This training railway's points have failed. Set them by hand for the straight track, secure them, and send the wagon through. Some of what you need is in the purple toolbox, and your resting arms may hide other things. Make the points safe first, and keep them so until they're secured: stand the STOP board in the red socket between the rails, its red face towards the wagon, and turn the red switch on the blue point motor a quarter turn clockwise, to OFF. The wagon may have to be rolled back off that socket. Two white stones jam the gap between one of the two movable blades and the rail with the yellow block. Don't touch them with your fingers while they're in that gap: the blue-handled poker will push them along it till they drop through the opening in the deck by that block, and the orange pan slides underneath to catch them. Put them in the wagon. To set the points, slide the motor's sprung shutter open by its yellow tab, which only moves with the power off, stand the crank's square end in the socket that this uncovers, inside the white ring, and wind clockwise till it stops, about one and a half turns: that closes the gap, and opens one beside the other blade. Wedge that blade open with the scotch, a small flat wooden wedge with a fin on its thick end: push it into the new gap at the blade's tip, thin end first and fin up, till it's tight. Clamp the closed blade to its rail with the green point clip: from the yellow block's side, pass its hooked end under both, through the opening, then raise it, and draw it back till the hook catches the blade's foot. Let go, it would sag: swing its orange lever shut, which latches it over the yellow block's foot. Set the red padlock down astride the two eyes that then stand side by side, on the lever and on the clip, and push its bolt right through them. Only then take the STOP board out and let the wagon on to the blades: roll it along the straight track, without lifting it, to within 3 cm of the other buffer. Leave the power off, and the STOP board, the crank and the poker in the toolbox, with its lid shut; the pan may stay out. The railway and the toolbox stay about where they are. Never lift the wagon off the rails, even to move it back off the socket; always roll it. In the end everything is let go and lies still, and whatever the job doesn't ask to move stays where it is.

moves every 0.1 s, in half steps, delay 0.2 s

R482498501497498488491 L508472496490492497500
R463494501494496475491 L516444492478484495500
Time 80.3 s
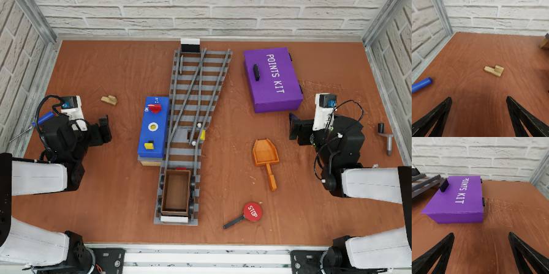C564 R580664350494540591600498508093 L422669349491548587599498511092

R459490503495496471495 L518430494478482495500
R460480509499496463490 L517426491472476493500
R464480510498500458490 L515458474455470492500
R471486508496500463495 L513484467454472494500
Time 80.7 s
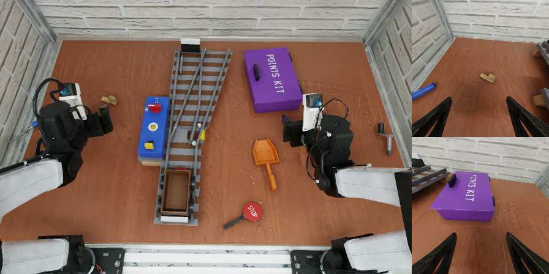C564 R573664349493544590599490513082 L425657351489550586599497514092

R467482507497500459491 L519480466456468491500
R465482506496502453491 L521480463455462490500
R454480507494500447486 L529478470458458482491
R447480506493498444490 L525486474465454477491
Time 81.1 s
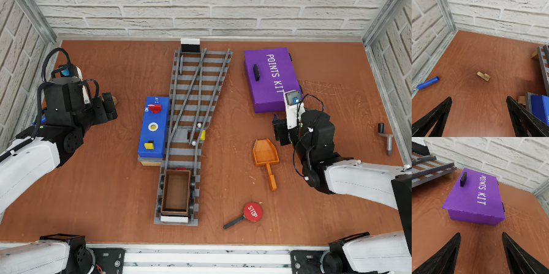C564 R566663350497546589595475517070 L430650351484563576597496523092

R455488505490502441486 L520506468465450473489
R459500501487502439490 L523512467465448473493
R462504500487502439486 L533506475471448472489
R463502501488502437491 L536502480474448472492
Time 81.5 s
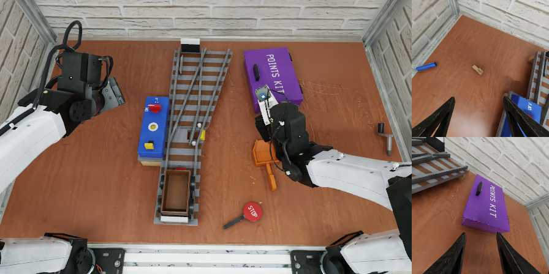C564 R553658352504547588584451522050 L438645351481577561590489542080

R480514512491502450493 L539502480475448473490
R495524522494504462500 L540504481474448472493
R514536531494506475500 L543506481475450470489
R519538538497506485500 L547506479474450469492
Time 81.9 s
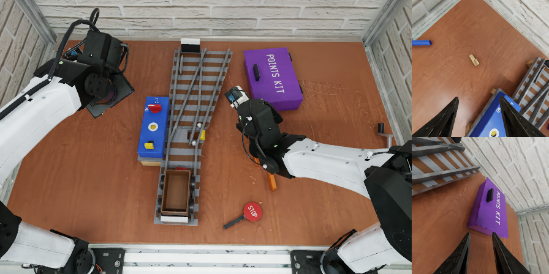C564 R544659353513549586569433528037 L446644351481586548576482562067

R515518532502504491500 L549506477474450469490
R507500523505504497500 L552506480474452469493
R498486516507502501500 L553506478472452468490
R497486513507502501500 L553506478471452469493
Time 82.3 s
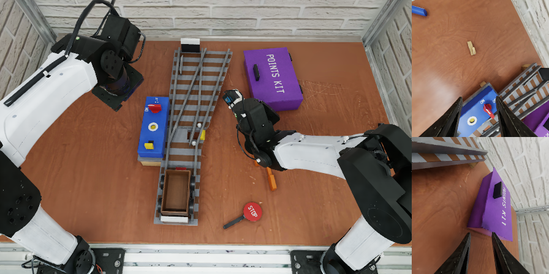C564 R547666357519552584563428530036 L454643353486592537557477579054

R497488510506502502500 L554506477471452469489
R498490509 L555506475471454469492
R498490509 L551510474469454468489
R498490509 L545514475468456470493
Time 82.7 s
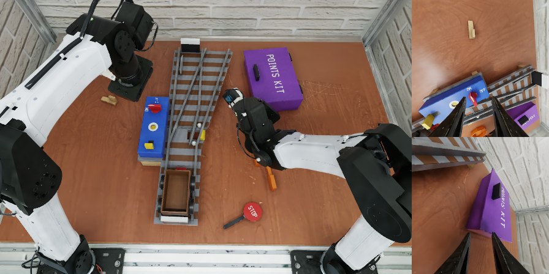C564 R547665357519551584563428529036 L464643354495596527535476591041

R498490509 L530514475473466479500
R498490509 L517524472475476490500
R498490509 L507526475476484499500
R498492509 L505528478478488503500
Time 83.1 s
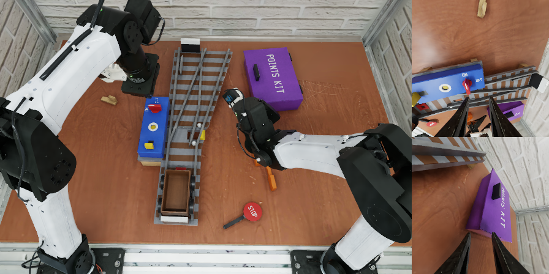C564 R547665357519551584563428529036 L470644354505598519514481597032

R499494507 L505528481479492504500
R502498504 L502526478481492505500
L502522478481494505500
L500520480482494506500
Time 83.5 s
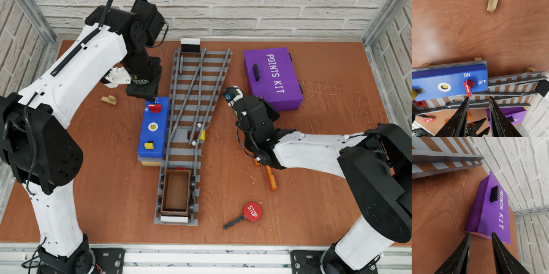C564 R546664358518549585564429528036 L472648354505599512509487599032

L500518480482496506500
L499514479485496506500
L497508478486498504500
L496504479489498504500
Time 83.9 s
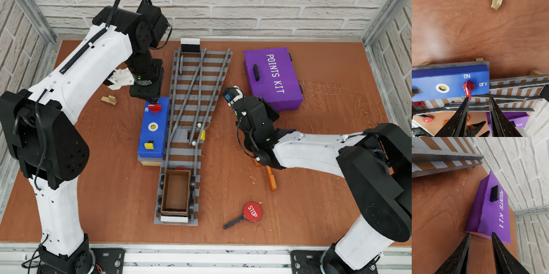C564 R546664358519549585564428528036 L472650354504599509507491599032

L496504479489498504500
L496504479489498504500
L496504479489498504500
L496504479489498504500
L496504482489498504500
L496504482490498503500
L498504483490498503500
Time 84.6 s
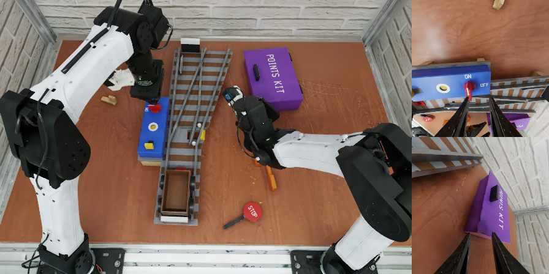C564 R546664358519549585564428527036 L472650353504600508507492599032

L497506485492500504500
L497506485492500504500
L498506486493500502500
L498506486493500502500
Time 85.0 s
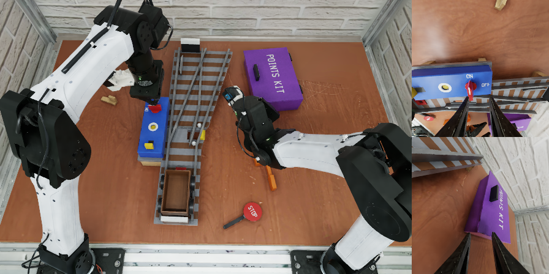C564 R546664358519549585564428527036 L472650353503600507506493600032

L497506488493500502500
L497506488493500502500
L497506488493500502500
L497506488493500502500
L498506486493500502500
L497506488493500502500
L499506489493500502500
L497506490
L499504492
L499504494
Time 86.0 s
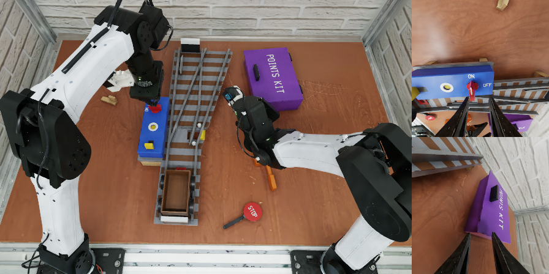C564 R546664358519549585564428527036 L472650352503600506506494600032

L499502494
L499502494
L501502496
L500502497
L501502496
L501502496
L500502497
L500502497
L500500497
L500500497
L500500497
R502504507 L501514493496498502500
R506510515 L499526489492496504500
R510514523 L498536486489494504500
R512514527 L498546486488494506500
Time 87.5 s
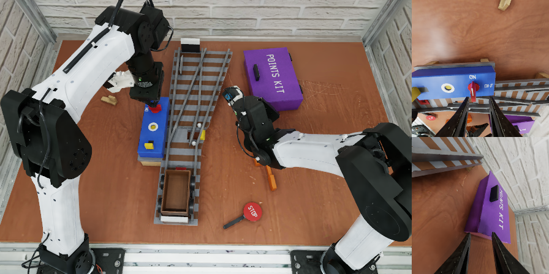C564 R546664359519549585564428527036 L472651351502600504506496600032

R506512528 L499538489492496504495
R503510528 L501524493496498502495
R502506520 L500512497499498502494
R503502512 L500506500500498500494
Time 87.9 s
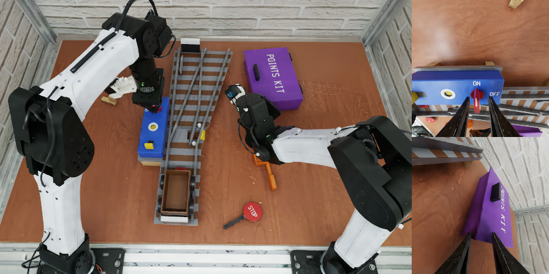C564 R548667362521549584563427527036 L472655350501600499504501600030

R503490505 L500506497499498502494
R503480502 L500506497499498502494
R508466503500502503500 L500506497499498502494
R509454502501502506500 L500506497499500502494
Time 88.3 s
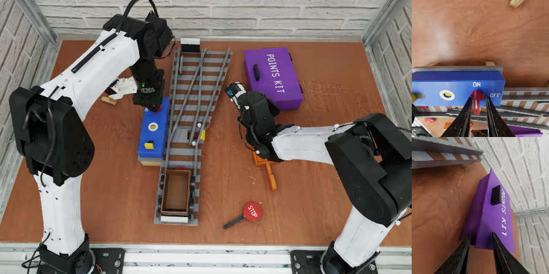C564 R548667364519549585564428527036 L472656350501600499504501600022

R523430500504508518500 L500506497499536502494
R537408501509516530500 L500506497499572502494
R537418501508518529500 L498506499499574502495
R547416502510522533500 L499506502500592500495
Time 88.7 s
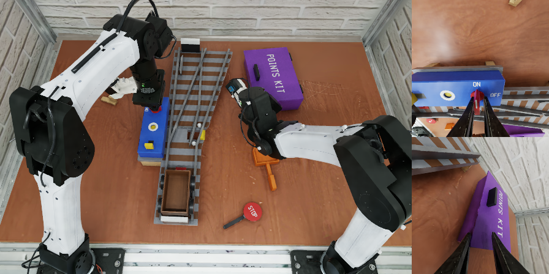C564 R549663364518550585566430528036 L472656349500600499510501599013

R554420502509524537500 L499506504500608500495
R547438499506520531500 L499506504500590500495
R552434498508522535500 L499506504501600498495
R555436498509524537500 L499506504501612498495
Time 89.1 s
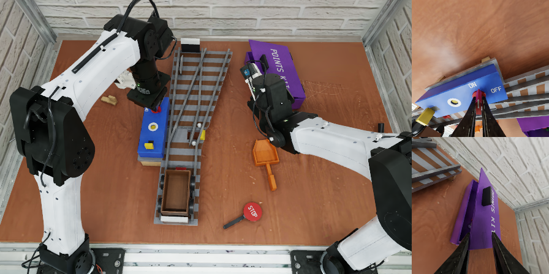C564 R554652365517550585578440519036 L472656349500600498550502587008

R569432496508526545500 L499506504501630498507
R579428496510528546500 L501506506501638498500
R585438496510526549500 L501506506501642498500
R582452496509524550500 L499506507501644498500
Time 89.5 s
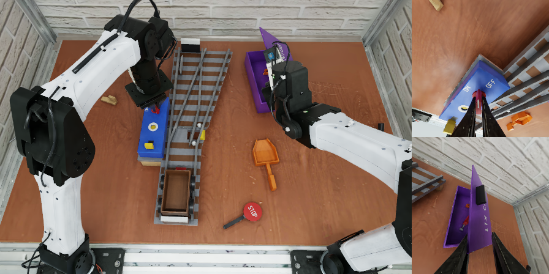C564 R561645366518549585587452509036 L472656349499600498582502557008

R578468495507522549500 L499506507501606498500
R575474495507520549500 L499506507501568498500
R565480495507516546500 L502506507502536497500
R559484496509514543500 L502506507501526498500
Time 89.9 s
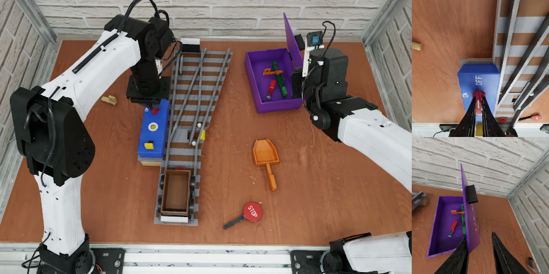C564 R578637367521549585596474491036 L472656349499600497600501495008

R550486491509512540500 L502504507501518498521
R546484488510510539500 L502502507501508498521
R519470459509506530500 L502502507501502498513
R494462439507500521500 L501500508
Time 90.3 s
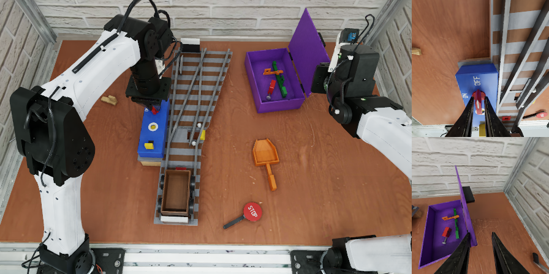C564 R590637367521550584598493479036 L472656349499600497599501489022

R477462429503498512500 L502498507
R476472437499496507500 L502498507
R481498457495496506500 L501498506
R488518470491498505500 L501498506
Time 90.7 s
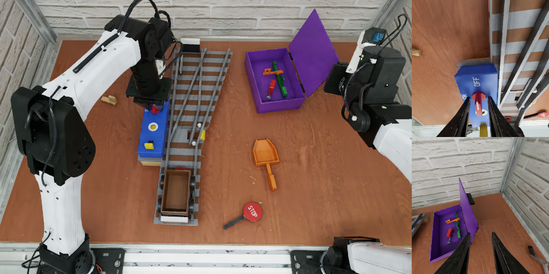C564 R593628361521546586597502476036 L472657349499600497599501488029

R492526478491498505500 L502486507510504497500
R491520483493498505500 L501474508514508496500
R491516485495498503500 L501468508518510496500
R491512485496498505500 L501464506517510495500
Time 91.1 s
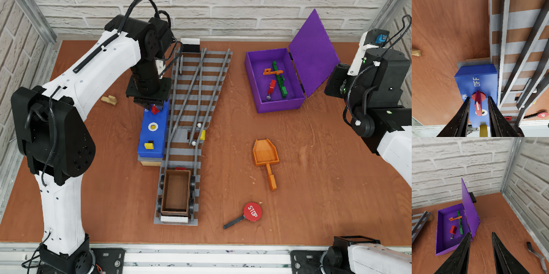C564 R592628358520547586597503476036 L472657349499600497599501488029

R491512485 L502456507519510495500
R491512485 L502456507519510495500
R491512485 L501460506519510495500
R493512487 L501460506518510496500
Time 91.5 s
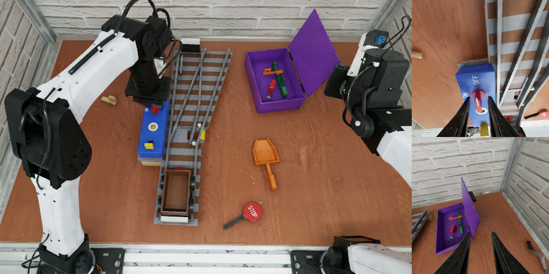C564 R592628358520548586597503476036 L472655350501600500599499485029

R493512487 L499460507520510498500
R491506488 L501462508518508496500
R492502491 L499468507517506498500
R492500491 L497472508514506498500
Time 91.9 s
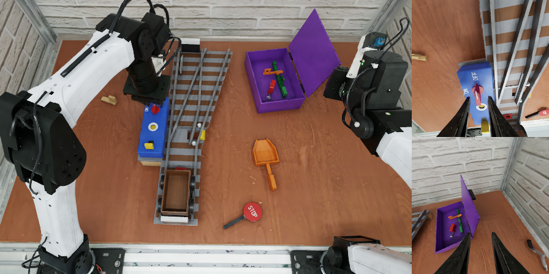C564 R592629357520549585597503476036 L472652350502600504598499483029

R492500491 L498478506511504499500
R492500491 L498478506510504500500
R493500492 L498478506510504500500
R493500492 L498478506510504500500
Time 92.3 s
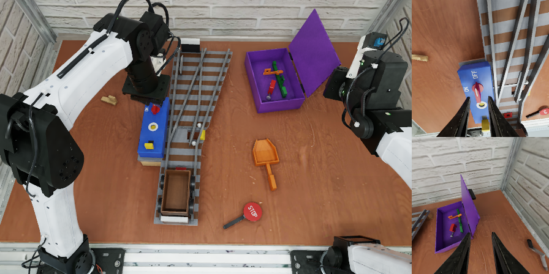C564 R591629357520549585597503476036 L472651349503600506598498481029

R493500492 L497478508511504499500
R495504493 L498478509511504499500
R495504493 L497478508511504499500
R495504493 L498478506510502500500
R494502495 L498478506510502500500
R494502495 L498478506510502500500
R494502495 L497478508511502499500
R497500495 L498478509511502499500
R497502495 L497478508511502499500
R497502495 L498478506510502500500
R498502496 L498478506510502500500
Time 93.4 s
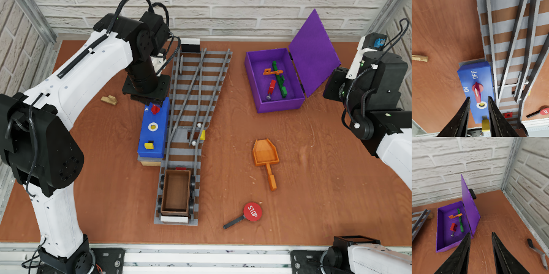C564 R591629356519549585597504476036 L472651349503600506598498480029

L498478506511502499500
L497478508511502499500
L497478508511502499500
L496478505510502500500
L498478506510502500500
L498478506510502500500
L497478508511502499500
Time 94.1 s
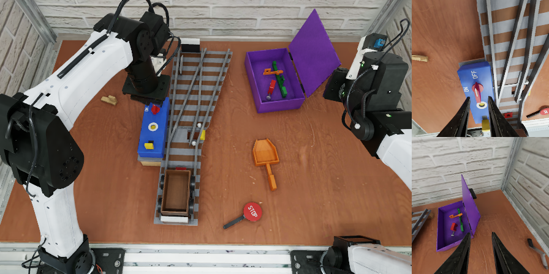C564 R591629356519549585597504476036 L472651349503600506598499480029

L497478508511502499500
L497478508511502499500
L498478506510502500500
L498478506510502500500
R483508476488506506500 L489470489518514496500
R467514451476512514500 L480462471529526492500
R466512453477514513500 L480458474529526492500
R469506445475520516506 L485448480537530489500
